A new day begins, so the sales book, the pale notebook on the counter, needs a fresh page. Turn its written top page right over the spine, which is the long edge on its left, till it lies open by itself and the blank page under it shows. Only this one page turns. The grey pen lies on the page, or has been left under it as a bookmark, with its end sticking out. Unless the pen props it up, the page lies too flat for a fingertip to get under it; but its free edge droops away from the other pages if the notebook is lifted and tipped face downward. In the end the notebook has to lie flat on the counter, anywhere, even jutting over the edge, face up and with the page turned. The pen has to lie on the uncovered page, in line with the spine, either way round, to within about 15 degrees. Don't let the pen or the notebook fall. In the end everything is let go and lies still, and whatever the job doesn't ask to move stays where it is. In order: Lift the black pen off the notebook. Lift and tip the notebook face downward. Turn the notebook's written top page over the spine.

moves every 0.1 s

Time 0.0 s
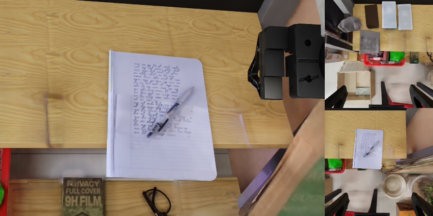C555 R556594331495587548599500512093 L418593315492587548599501514093

R498509505499503500460 L511509501502503505460
R495519511497506501460 L523519502505507510460
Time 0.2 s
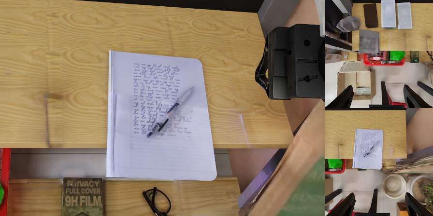C555 R555596331495588548599500511065 L421596315493588547599503510065

R494522513497507501460 L526520502506507512460
R494523516497509501480 L523513506511506514474
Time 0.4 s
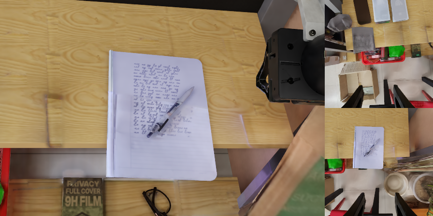C555 R554600332495589545600501508040 L428601313492588547600508502039

R496523519498511501490 L520510511515504516483
R496521517499511501500 L517511512513503514495
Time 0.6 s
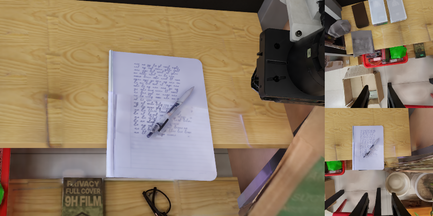C555 R553604335497590543600501504035 L433605313489585551599516496029

R496522518498511501500 L518512513514503514500
R496523519498511501500 L519511515515503515500
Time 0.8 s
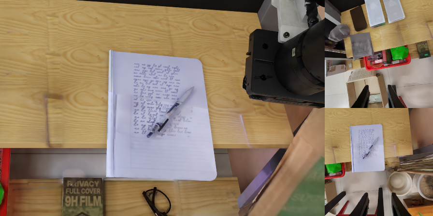C555 R552607337498591542600502499035 L437609314485583554597523491029

R496521518498510500500 L519510513514502513500
R495524518498511500500 L520509512515502513500
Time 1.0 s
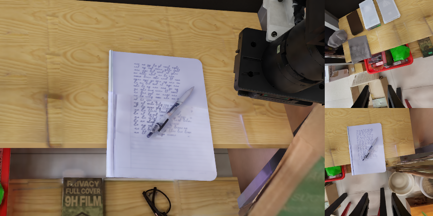C555 R551610339500591540600502496035 L441613314484581556595529486029

R495524518498512500500 L520509513516502513500
R496522516499511501500 L518509511515502512500
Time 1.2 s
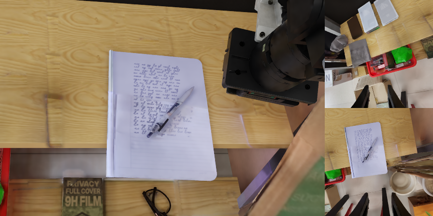C555 R550615341502592539600502490035 L446617315480576561591538482029

R496524517498511501500 L520509512516502512500
R495525517498511500500 L522509513517503512500
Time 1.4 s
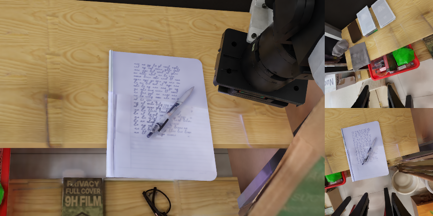C555 R549619344503593537599503485035 L450621316478572565587545480029

R494522516498510500500 L521508512515503511500
R494525516497510500500 L523510512514503512500
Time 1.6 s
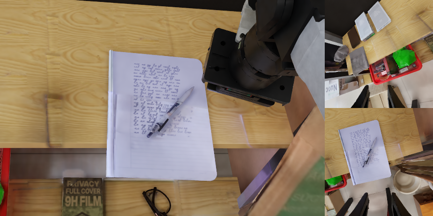C555 R548623346504594535598503481035 L455624316476568570582552477029

R496525516497511500500 L525512513515503512500
R496524515497510500500 L524512511514503511500
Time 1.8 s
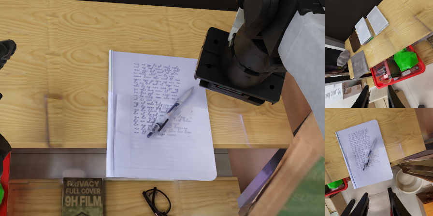C555 R547626348505594533597503477035 L459628317475564573577559475029

R495526515497511500500 L525513510514504511500
R495526515497511500500 L526511511515505512500
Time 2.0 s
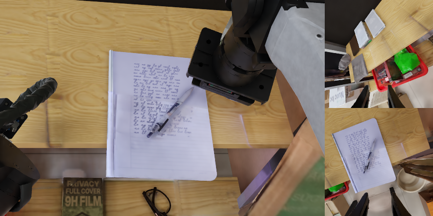C555 R546629350506595532596503473035 L462631317474560575574563475029

R495524513497510500500 L525510510514505511500
R495526514497510500500 L526512510514505511500
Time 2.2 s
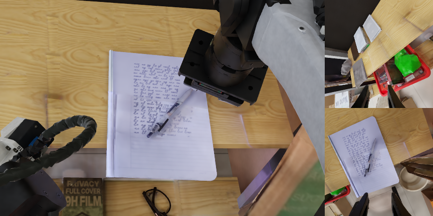C555 R545634353507595529595503468035 L468636318474554580566571473029

R494525515497511500500 L529511510514506511500
R495522514497510500500 L527510509513505510500
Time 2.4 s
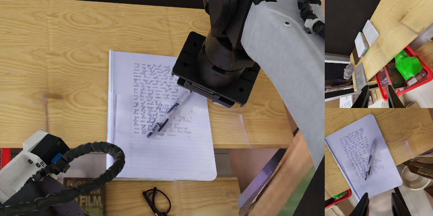C555 R544638354508596527593502464035 L472639319474551582561575473029

R494522516497510500500 L528511508513506511500
R494520519499511499500 L529511508514506511500
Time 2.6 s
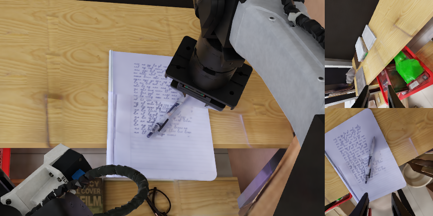C555 R543644356509597523591501459035 L477643320475545586552581473029

R494516518500510499500 L527510507513506510500
R494519518499510499500 L529512507513507511500
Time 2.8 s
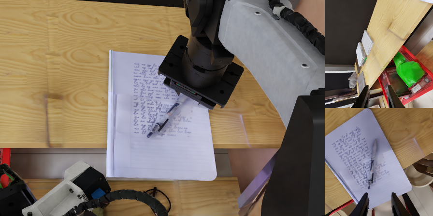C555 R542647358510597522590501456035 L481647320476542588546584472029

R494520518498510500500 L531511508514507511500
R495518518498509499500 L529510507513506510500
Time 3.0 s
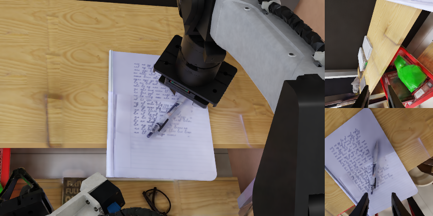C555 R541651361510598519587501451035 L487652321479535591536589474029

R494521516498510499500 L530511506513507510500
R493522516497510499500 L532510506513507509500
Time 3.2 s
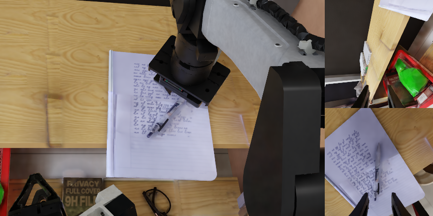C555 R540655363511598517585500447035 L491656322481531593528593475029

R494520515497509499500 L529509505512506508500
R497512510498507499500 L531509505512507509500
